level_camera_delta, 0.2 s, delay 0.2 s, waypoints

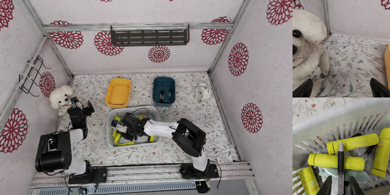R -132 893 334, -55 82 14, 26 0 97, 29. L -402 821 493, -31 30 90, 94 -1 33, 92. Camera 951, 1 83 55, 100 -1 0

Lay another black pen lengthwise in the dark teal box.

R493514503500501497502 L500500500
